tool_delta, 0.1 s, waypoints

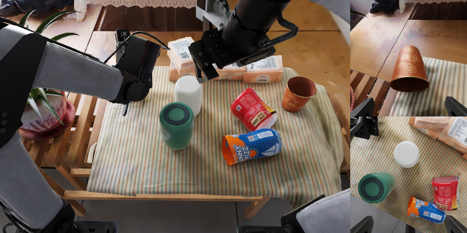R 83 330 354, -17 95 27, 88 2 47, 92. L -155 475 495, -36 52 77, 93 20 30, 91. Camera 562, -1 81 59, 100 2 0

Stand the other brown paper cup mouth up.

R500500500500500500501 L499500515499500500501
